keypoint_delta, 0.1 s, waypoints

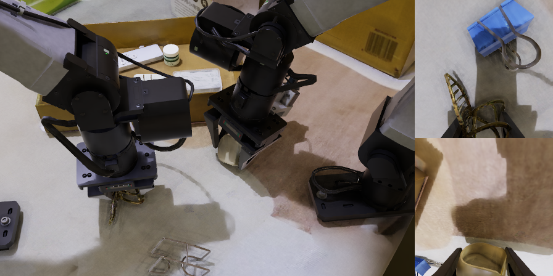R 35 543 426, -23 97 -6, 69 12 -72, 51. L -122 549 360, -1 99 12, 99 -1 16, 41. Camera 566, 0 77 64, 100 1 0

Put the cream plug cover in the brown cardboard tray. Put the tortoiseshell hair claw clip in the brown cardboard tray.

R500499500505502495498500502 L497498500496500499508500501
